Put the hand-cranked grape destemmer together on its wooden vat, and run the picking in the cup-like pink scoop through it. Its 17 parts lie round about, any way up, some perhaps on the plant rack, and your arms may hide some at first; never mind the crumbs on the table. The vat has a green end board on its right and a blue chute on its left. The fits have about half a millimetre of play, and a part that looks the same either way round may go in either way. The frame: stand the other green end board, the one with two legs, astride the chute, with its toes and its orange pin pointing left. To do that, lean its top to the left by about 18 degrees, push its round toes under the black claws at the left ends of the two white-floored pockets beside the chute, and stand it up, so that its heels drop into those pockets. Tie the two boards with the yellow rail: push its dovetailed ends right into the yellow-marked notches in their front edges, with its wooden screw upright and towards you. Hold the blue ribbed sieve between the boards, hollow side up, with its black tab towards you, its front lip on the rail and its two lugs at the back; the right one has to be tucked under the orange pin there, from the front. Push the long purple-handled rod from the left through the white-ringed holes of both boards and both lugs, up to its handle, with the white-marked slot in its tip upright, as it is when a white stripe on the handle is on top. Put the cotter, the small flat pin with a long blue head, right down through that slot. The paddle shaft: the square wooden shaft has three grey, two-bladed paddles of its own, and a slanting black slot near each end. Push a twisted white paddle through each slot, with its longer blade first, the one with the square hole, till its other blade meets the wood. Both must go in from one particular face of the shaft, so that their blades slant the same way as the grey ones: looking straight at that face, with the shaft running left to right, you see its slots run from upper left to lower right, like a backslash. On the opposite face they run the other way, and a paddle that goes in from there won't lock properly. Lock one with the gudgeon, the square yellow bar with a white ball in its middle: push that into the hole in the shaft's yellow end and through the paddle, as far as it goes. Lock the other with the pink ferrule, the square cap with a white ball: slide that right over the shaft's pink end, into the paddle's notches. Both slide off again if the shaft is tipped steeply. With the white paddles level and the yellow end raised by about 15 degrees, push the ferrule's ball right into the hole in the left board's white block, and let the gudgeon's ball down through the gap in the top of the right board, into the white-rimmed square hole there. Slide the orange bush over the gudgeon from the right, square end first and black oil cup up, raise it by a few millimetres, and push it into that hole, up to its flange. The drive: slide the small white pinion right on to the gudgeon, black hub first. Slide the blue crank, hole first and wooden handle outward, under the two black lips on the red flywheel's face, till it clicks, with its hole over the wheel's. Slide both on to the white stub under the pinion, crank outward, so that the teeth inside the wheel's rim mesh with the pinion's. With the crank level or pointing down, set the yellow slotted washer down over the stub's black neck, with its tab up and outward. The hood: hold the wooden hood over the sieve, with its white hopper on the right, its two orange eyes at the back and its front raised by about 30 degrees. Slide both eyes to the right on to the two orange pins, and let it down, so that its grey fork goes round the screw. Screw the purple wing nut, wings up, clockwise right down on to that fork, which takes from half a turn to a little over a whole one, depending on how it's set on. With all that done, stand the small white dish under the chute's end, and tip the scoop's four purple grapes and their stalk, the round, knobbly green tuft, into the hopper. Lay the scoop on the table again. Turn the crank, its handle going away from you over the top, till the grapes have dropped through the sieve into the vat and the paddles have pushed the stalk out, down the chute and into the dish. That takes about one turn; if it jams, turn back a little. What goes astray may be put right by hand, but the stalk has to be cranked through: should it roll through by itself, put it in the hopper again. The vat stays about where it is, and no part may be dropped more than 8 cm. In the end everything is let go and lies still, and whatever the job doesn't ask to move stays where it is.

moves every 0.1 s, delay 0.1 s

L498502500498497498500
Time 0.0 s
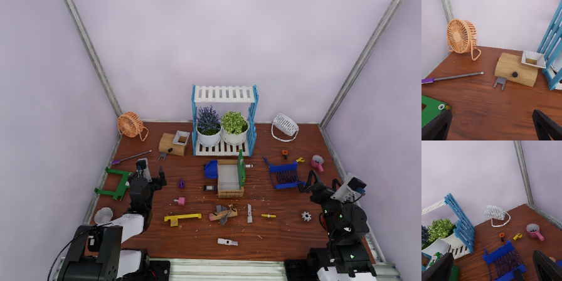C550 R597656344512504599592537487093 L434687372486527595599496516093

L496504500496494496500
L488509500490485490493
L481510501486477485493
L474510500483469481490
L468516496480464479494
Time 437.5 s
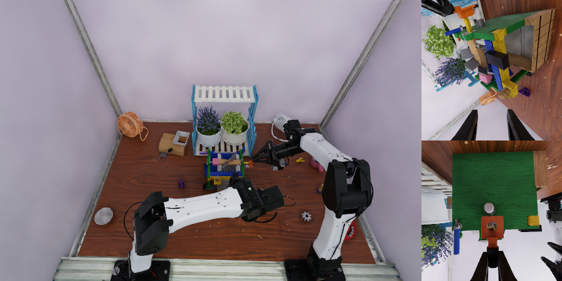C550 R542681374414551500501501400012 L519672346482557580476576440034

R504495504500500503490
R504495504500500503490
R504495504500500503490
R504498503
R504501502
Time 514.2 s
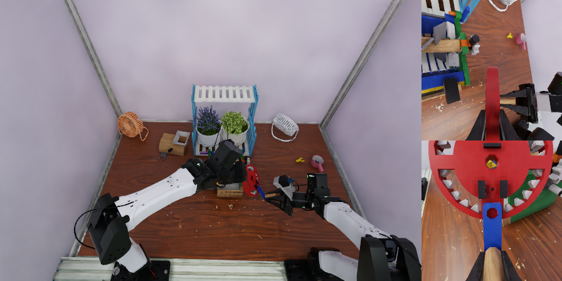C550 R552692341413541527535513593018 L529665353559569541580442484015

R497491504 L502498501
R498491504 L502498501
R498492504 L502498501
R499493504 L502498501
R499493504 L502498500
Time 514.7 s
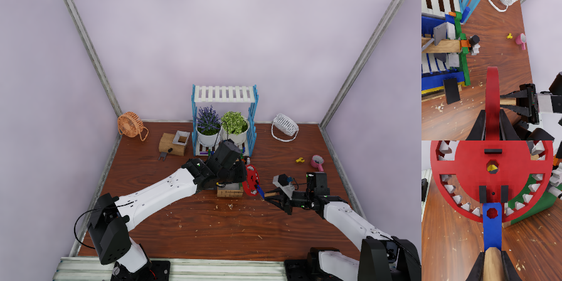C550 R552691342413541527535514592018 L529665353559569541580442484015

R499494504 L502498500
R499494504 L502498500
R499495503 L501499500
R499497501
R499498500
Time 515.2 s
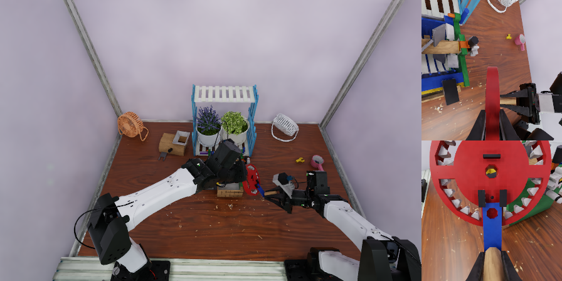C550 R552690343413542528536513592018 L530664353560569542579441483015

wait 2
R500499500
R501499501
R501499501501500502490
R500499501501500504490
R500500501502500505490
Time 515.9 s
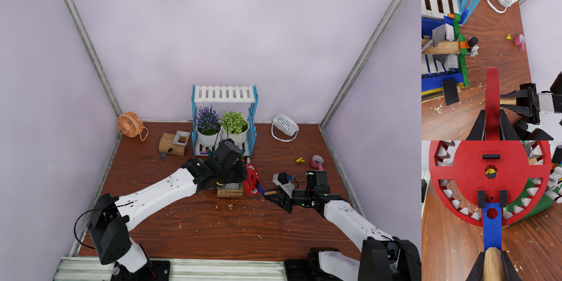C550 R552690343414542528536513592018 L530664354560568542579441483015

R500500501502499506490
R500502499501499506490
R500504498500499507490 L499502499
R498502497500499506490 L499502499
R496499498500498505490 L499501499
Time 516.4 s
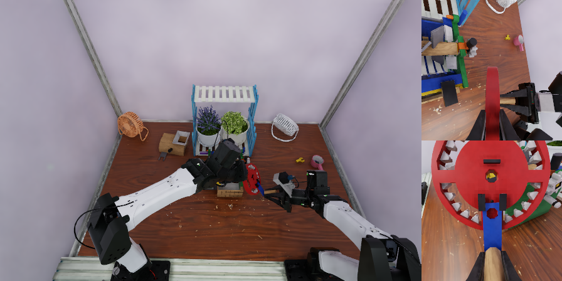C550 R551689344412539529535512593018 L530664354560568542579441483015

R496497499500498504490
R496495500500499504490
R495494501500499503490
R495492501 L499501499
R495491502502498502490 L500501498
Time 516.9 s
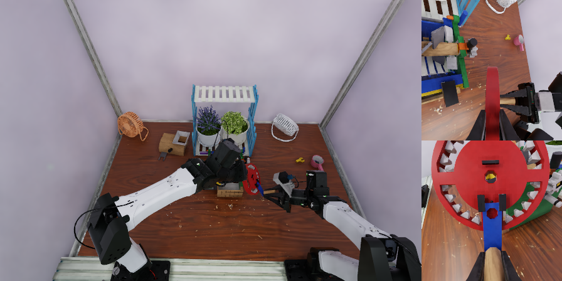C550 R550689344412537528536515592016 L530664354560568542579441482015

R496490503502498501486
R497491503502499500486
R497491504501499500486
R497491503
R496490504
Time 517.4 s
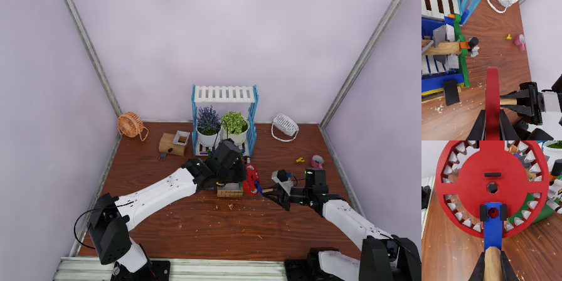C550 R549687344411538527534514593015 L530664354560569541579441483015

R496491503
R496491504
R496491504
R497492505
R497492505
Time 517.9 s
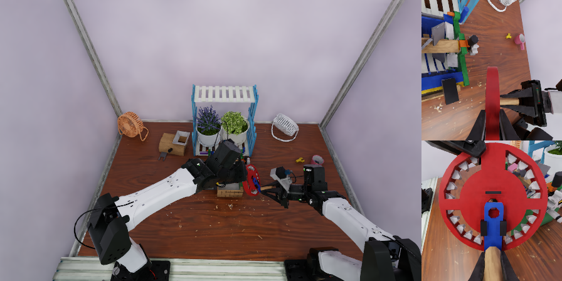C550 R547684345411537526533515593015 L530664353560569541579441484015

R497492505501501499490
R498494504 L500499502
R499496504 L500499502
R499496503
R499496503
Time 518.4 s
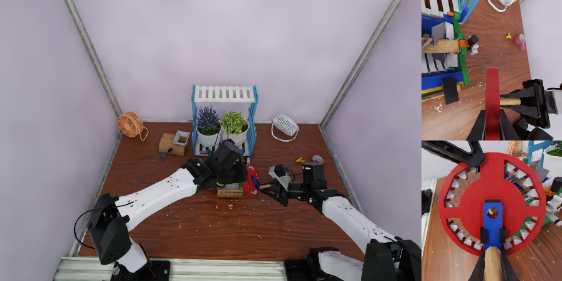C550 R546682346412538526534515593015 L530664353560569541579441483015

R499496503
R499496503
R499496503
R500496502
R500496502
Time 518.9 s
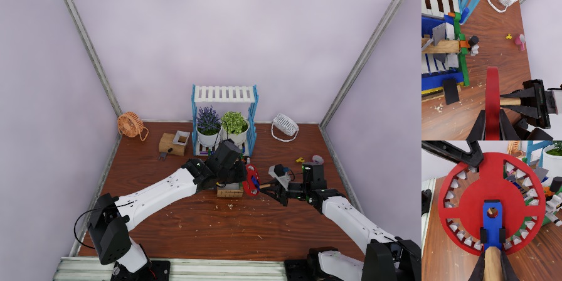C550 R546682346412539527535515593015 L530664353560569541579441484015

R499496502
R499496501
R499497501
R499497501
R499497500
R499497500
R499498500
R501497500
R503496501
R503496500500500501514
R503497500500500501511
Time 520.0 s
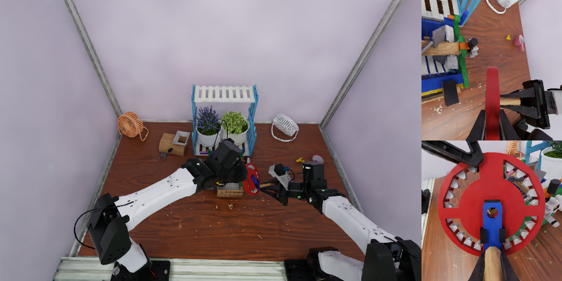C550 R546681347412539527535514593015 L530664354560568542579441483015

R502499499500499501509 L500502498
R503505497 L497503501
R503505497 L497503501
R503505498497500500500 L497503501
R502505497497500500500 L497503501
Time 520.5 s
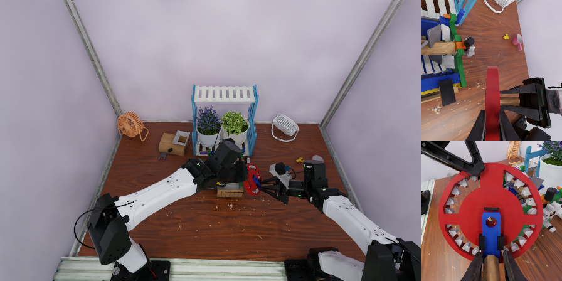C550 R546679347411537528534511593026 L531663353561567541578440482015

R502505497496500500500 L497503501
R502506498496501500500 L497503501
R502506498497501499500 L497503501
R501506499497501499500 L497503501
R501506499497501499500 L497503501
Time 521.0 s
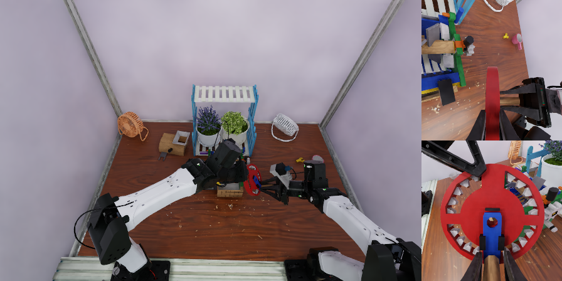C550 R546679347411536527533512594026 L531663353562568541578440482015

R501505500 L497502502
R501504500 L498502501
R501503500 L498502501
R501502501 L498502501
R501502501 L499501501
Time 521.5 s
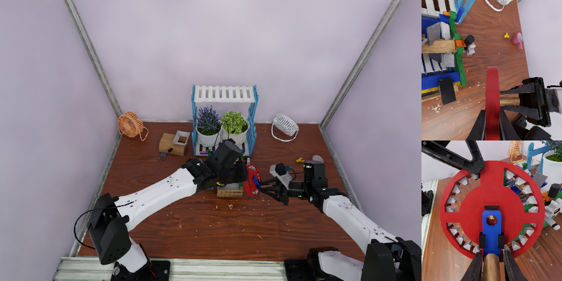C550 R546680346411537526533514593026 L531664353561568540578440482015

R501502501
R501502501
R501502501
R501502501
R501502501
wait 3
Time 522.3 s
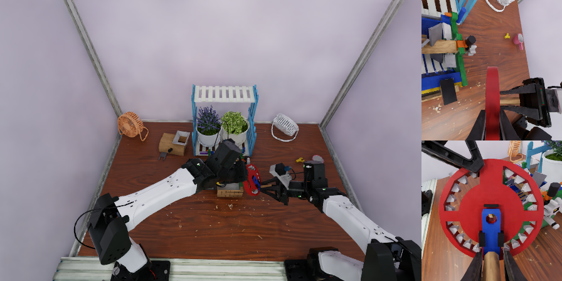C550 R546680346411538526534514593026 L530664353561568541578440483015

hold
R504499498
R508497497
R518492493
R525485489
R533475487500498502500
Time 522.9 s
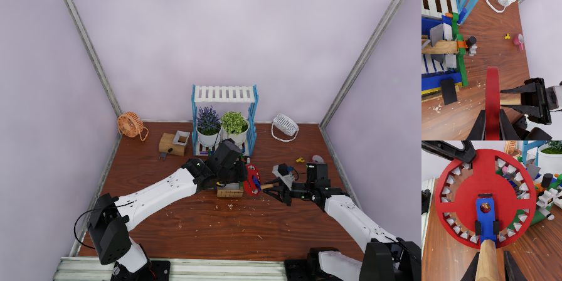C550 R551681346413540528537516591026 L530664353561568541579440483015

R536470483499498503500
R524466488486501510500 L500502498
R510467492473504516500
R499465498464507521500 L507502503504501502490
R499462504459511523500 L514502507508500504490
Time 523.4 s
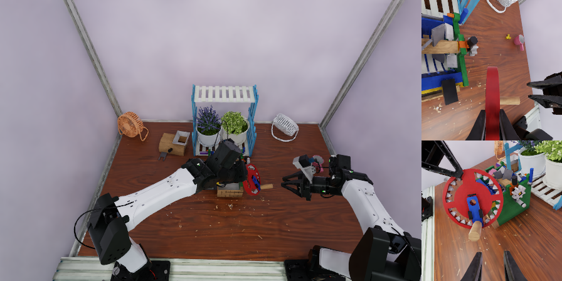C550 R565673348414541531543524587026 L530664353560568541579441484015

R501465509456515524500 L534505514518500509490
R502470511454517524500 L551503522528498512490
R503482512453517525500 L561500525536495514490
R504491514453518525500 L559497527540491515490
R505506517454518524500 L539502533538483516490
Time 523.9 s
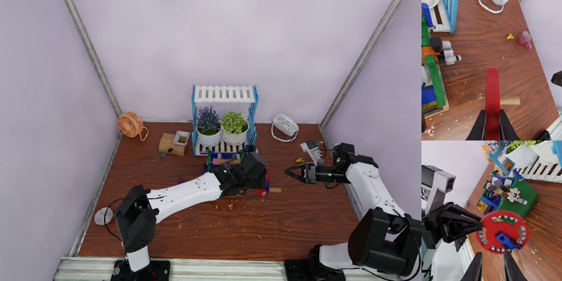C550 R567665354411536528546574550026 L547672354550568553586460469015

R505516519455518524500 L520506540535475516490
R505528521457518523500 L493513548530467516490
R506539522457518523500 L475517553527462516490
R507542523459518522500 L470510544522467512490
R507540524462517521500 L472502532518473508490
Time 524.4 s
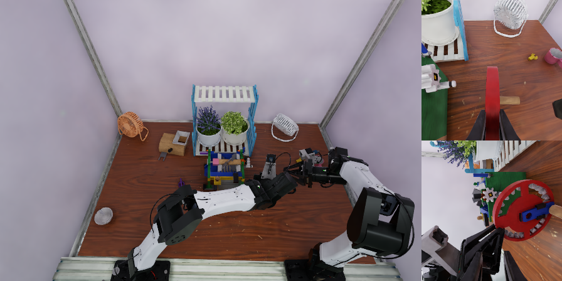C550 R570679359410532530530595488026 L555684365520554582598492482015

R506528521471514517500 L478492520513481504490
R504517517479510514500 L485486513510487501490
R502504511489506510500 L489487510508491500490
R500497506495503508500 L491491508506493500490
R498495501498501506500 L492492507505494500490
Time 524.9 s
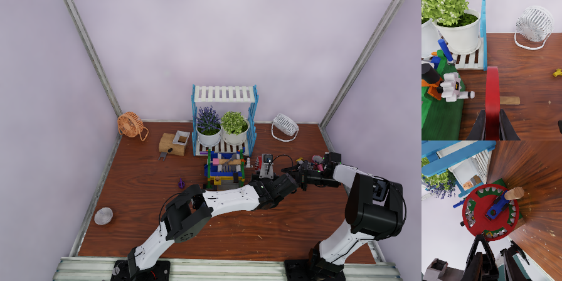C550 R572691365411531534513588453026 L550684369505546589600498495015

R498495499500500505500 L493493506504494500490
R498496498500500505500 L494494506504495500490
R497496498500500505500 L496496504503497500490
R498496498500500504500 L498500502
R498496499
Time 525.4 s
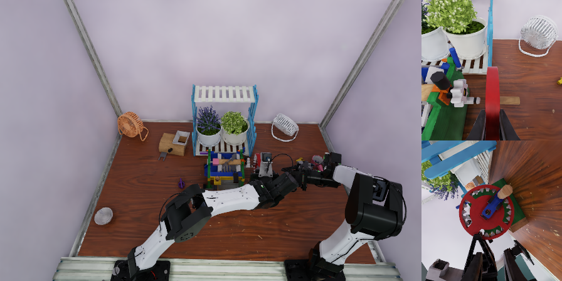C550 R572691365410528534509587452026 L549682371501542591600498500015

R499497500 L501503500
R499498500 L501502500
hold
hold
hold
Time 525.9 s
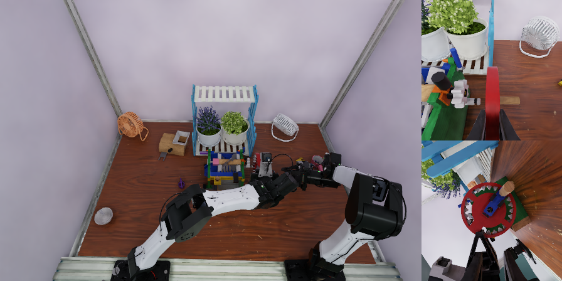C550 R572690365410526534507587452026 L549682371500541591600498501015

L500501499
hold
L498500499
L497500498
L496500498499500501490
L495499497
L494499498
L493499498
L493499498
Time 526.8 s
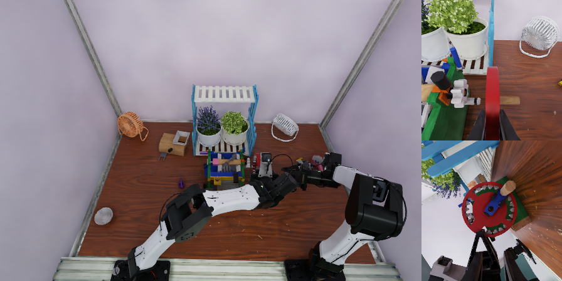C550 R572690365410526535507588452026 L548683371500541591600499501015

L493496498
L494494498
L495492498
L496490499
L497489499
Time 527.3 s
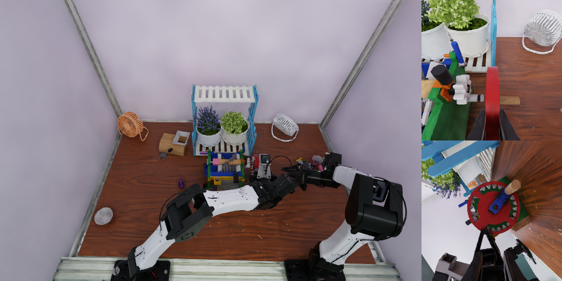C550 R572690365410526535507588452026 L547685371499542591600501501015

L497489499
L497489499
L497489499
L498489499
L499491499
L500496499
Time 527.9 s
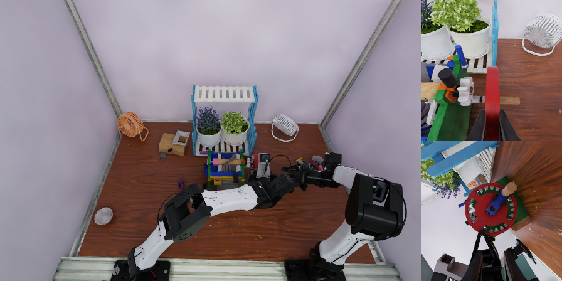C550 R572690365410526535507588452026 L546683371499542591600500501015

hold
L500504499
L500504499
L501503499
L501502500
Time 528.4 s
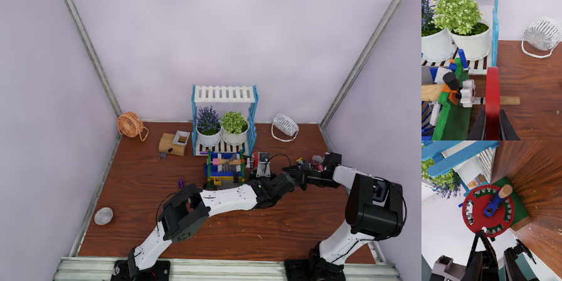C550 R572690365410526535507588452026 L546681371499542591600499501015

L501502500
L501502500
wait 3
L500501500
L499501500501499501490
L498501500
L497501500
L497501500
L496501500
L495501500
L495500501
L495498501
L494497501
L493497501
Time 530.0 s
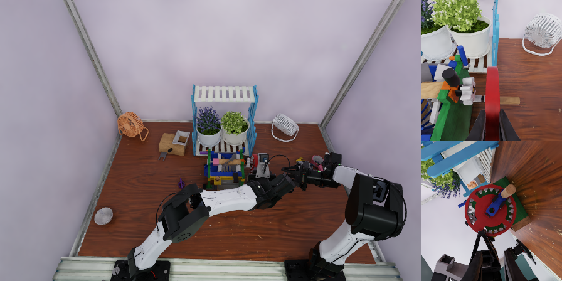C550 R572690365410527535507588452026 L546683370499542591600500501015

L493496501
L492494501
L491493502
L491493502
L490493502
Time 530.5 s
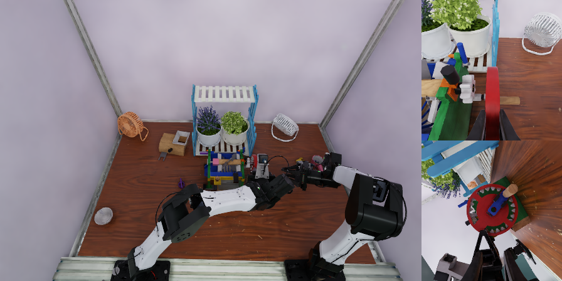C550 R572690365410527535507588452026 L546684370500542591600499500015

L489493502
L489493502
L489493502
L489493503501498502490
L489493503501498503490
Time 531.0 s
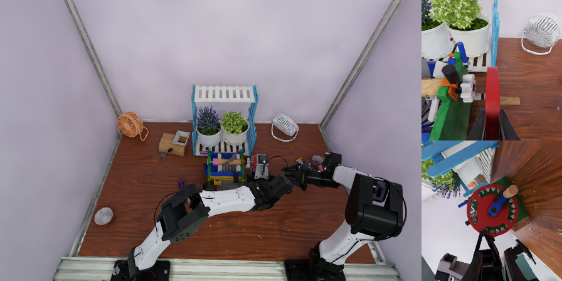C550 R572690365410527535507588452026 L545684370501543590600497500015

L500500500500500500490
L500500500
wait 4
L502500499
L503500497
L503500498
L504500498501499501490
L504500498
L504499498
L505500498502499502490
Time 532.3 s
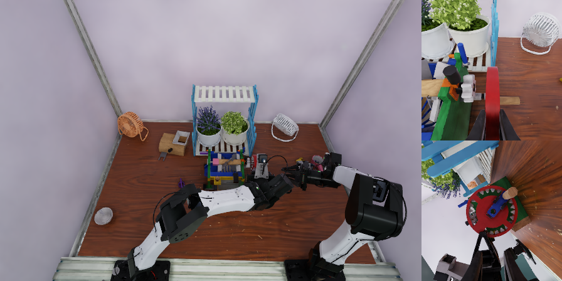C550 R572690365410527535507588452026 L545683370502543590600498499015

L505500499502498502490
L505501499502498501490
L504504500
L502508502
L501507504499499502490
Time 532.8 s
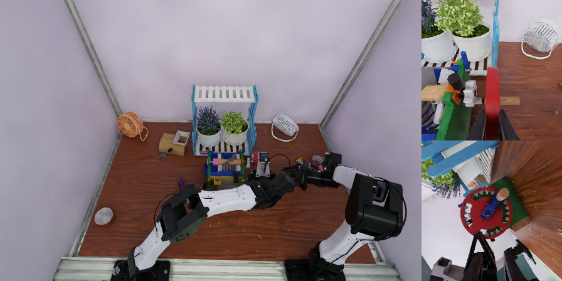C550 R572690365410527535507588452026 L546680370500541591600498501015

L501506504
L502505503
L501506502
L501507502
L501508502
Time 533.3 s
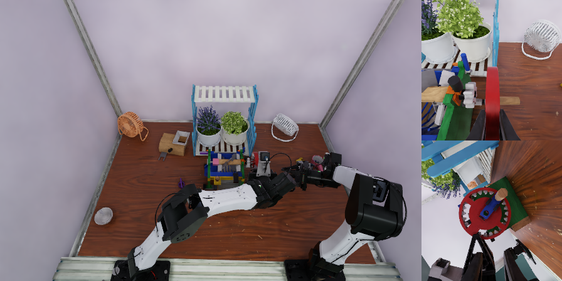C550 R572690365410527535507588452026 L546679370499541591600499502015

L501508502
L501507502
L501507502
L501507502
L501506501
L500503501
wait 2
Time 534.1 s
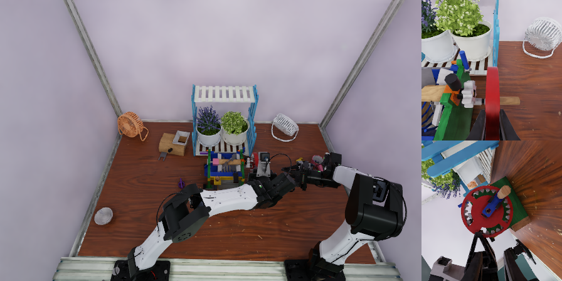C550 R572690365410527535507588452026 L546681371498541591600500502015

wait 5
L500500499
L499500499
hold
L499501499
L498500499
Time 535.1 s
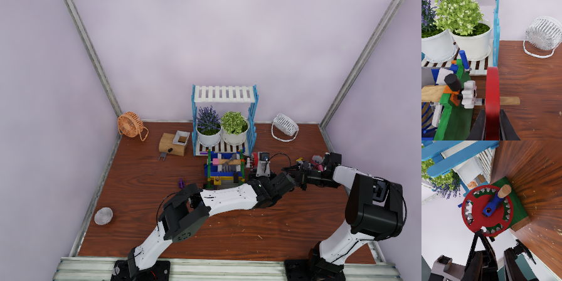C550 R572690365410527535507588452026 L546682371498541591600500502015

hold
L498500499
L497499499
L497499499
L497497499
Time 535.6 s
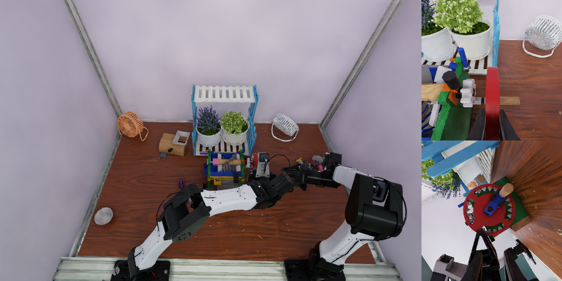C550 R572690365410527535507588452026 L546682371499541591600499502015

L496496499
L496496499
L496495499
L497494499
L497494499
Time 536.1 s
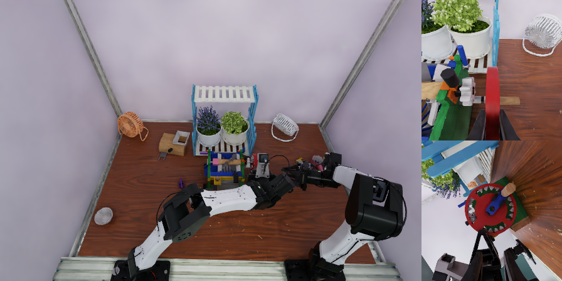C550 R572690365410527535507588452026 L546683371499542591600499501015

L497494500
L497495500
L497495500
L497496501
L497497501
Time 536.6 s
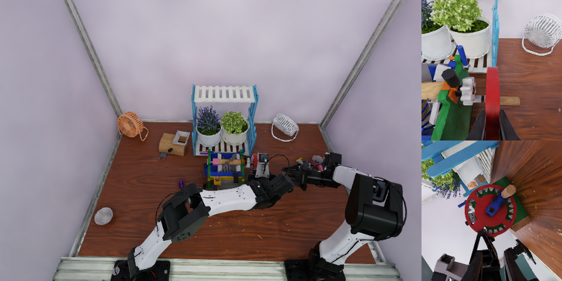C550 R572690365410527535507588452026 L546683371500543590600499500015

L497497501
L497497501
L497497501
L497497501
L498498501
L498498501
L498498501
L498499501
L498499501
L498499501
L498498501
L498498501
L498498501
L498498501
L498497502
L498497502
L498497502
L498497502
L498497502
L498497502
L498497502
L498497502
L498497502
L498497502
L498497502
L498497502
L498497502
L498497502
L498497502
L498497502
L499497502
L499496502
L499496502
L499496502
L499496502
L499496502
L499496502
L499496502
L499496502
L499496502
L499496502
L499496502
L500496502
L500496502
L499496502
L499496502
L499496502
L500496502
L499497502
L499497502
L499497502
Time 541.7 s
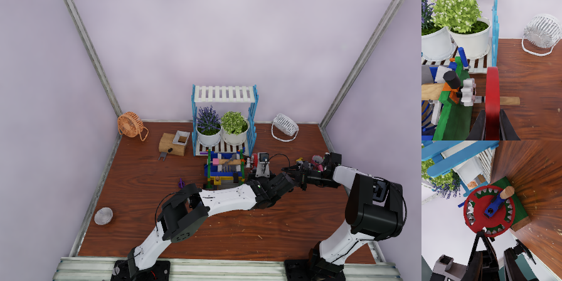C550 R572690365410527535507588452026 L546682370500543590600500500015

L500497502
L501498502
L509498501500502495490
L509498502500502494490
L509498502500502494490
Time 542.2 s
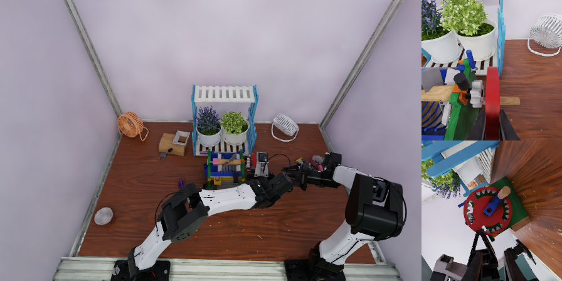C550 R572690365410527535507588452026 L543682371496541591600505503015

L509498502500502495490
L509497502500502495490
L509497502500502495490
L509497502500502495490
L509497502500502495490
L509497502500502495490
L508497502500501495490
L508497501500501495490
L508497501500501495490
L508498500501501495490
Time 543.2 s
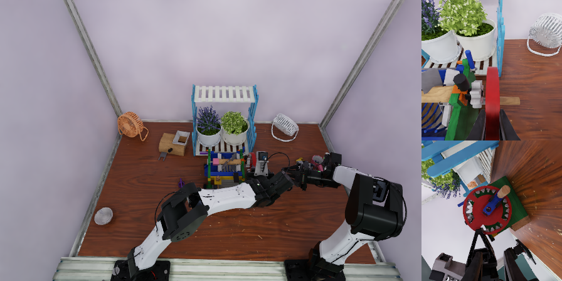C550 R572690365410527535507588452026 L543682372496542591600504502015

L507498499501501496490
L506498499501500497490
L505498499501500497490
L505498499
L504498499
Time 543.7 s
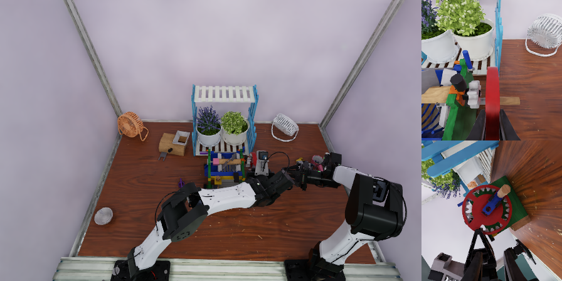C550 R572690365410527535507588452026 L544681372498543590600502501015

L503498499
L502498500
hold
hold
hold
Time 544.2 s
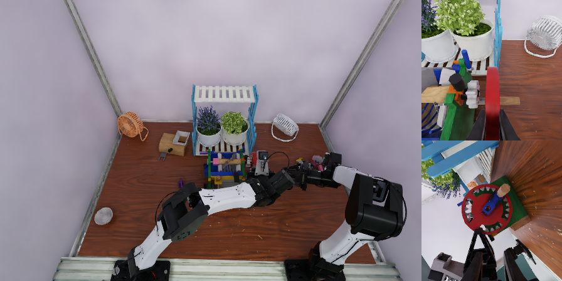C550 R572690365410527535507588452026 L545681372498542591600501502015

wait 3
L499499500
hold
hold
L498500499
L498500499
L498500499
L497501499
L497501499
L496502499
L495502499
L494502498
L491509495497501507490
L489519492494502511490
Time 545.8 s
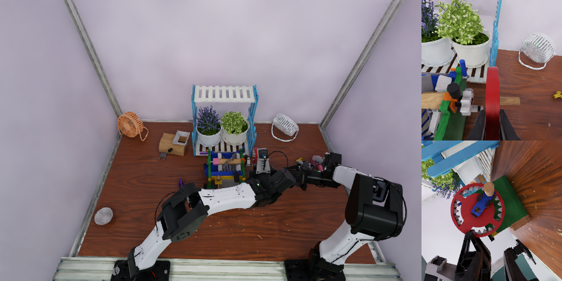C550 R572690365410527535507588452026 L547676374500536593599489504015

L488526491492503514490
L488529491491504515490
L488529491491504515490
L489527491491504514490
L490525491491504514490
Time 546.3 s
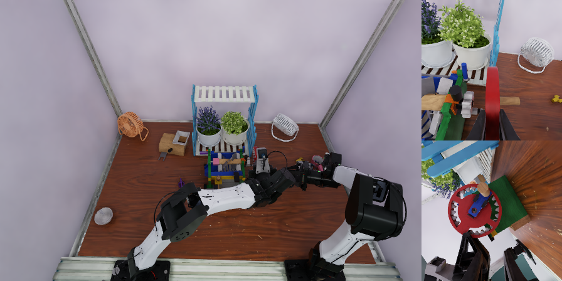C550 R572690365410527535507588452026 L546676374500534594599488504015

L491523492491504513490
L492520493492503512490
L493516494494502510490
L494512495495501508490
L493509497497500507490
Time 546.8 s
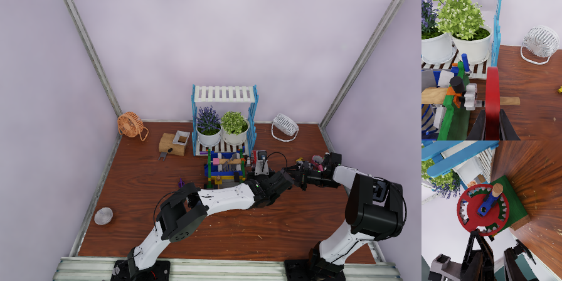C550 R572690365410527535507588452026 L545680372500539592600494502015

L493507498498500506490
L494504499499499505490
L494503500500499504490
L494503500500499504490
L494503500500498503490
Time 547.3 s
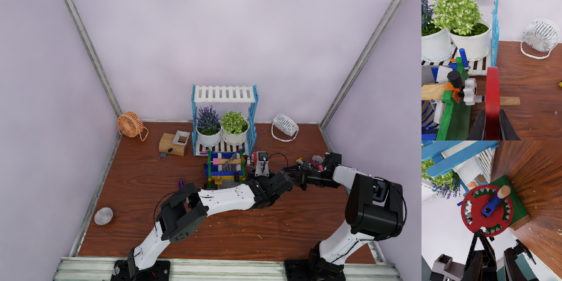C550 R572690365410527535507588452026 L546681371501542591600497500015

L494502500500498503490
L495502501500498503490
L495502501
L495501501
L495502501
L495501501
L495501502
L495501502
L495502502501498502490
L495502502501498502490
L495502502501498502490
L495502502501498502490
L495502502501498502490
L495502502501498502490
L495502503501498502490
L496502503501497502490
L495502503501497502490
L496502503501497502490
L496502503501497502490
L496502503501497502490
L496502503501497502490
L496502504502497502490
L496502504502497502490
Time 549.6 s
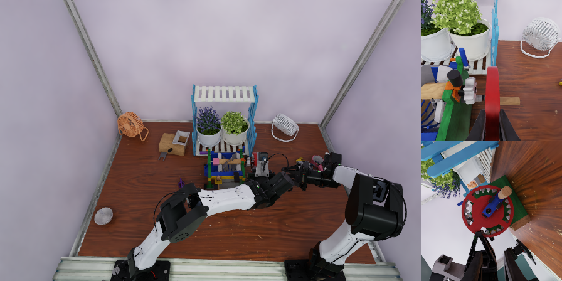C550 R572690365410527535507588452025 L546681371501542591600497500015

L496502504502497502490
L496502504502497502490
L496502505502497502490
L496502504502497502490
L496502504502497502490
L496502505502497502490
L496502505502497502490
L496502505502496502490
L497502505502496502490
L497502505502496502490
L496503505503496501490
L496503505503496501490
L496503505503496501490
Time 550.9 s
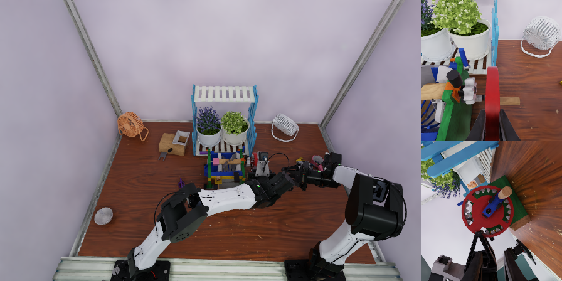C550 R572690365410527535507588452025 L546681371501542591600498500015

L496503505503496501490
L496503505503496501490
L496503505502497501490
L496503505502497501490
L496503505502497501490
L496503505502497501490
L496503505502497501490
L496503505502497501490
L496503505502497501490
L497503505502497501490
L498503503502497501490
L500502502502498501490
L501502502
L501502503
